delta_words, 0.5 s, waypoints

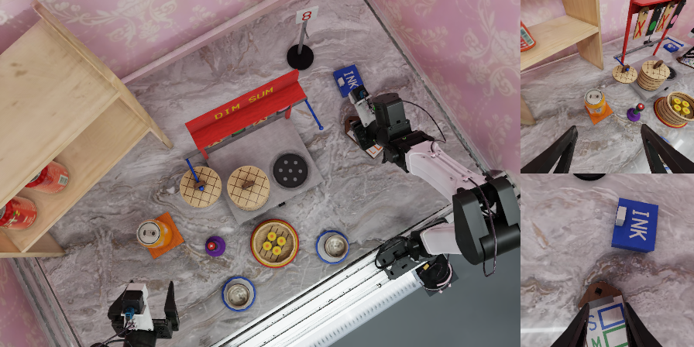R 259 1102 336, -23 84 49, 86 -5 50, 42. L -217 904 -67, 2 51 86, 100 0 -3, 76. Camera 1144, 0 98 18, 100 0 0

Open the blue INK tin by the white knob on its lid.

R left 24 up 22 away 66 tipaway 24 cw 9 tipleft 14 close 12 L open 1
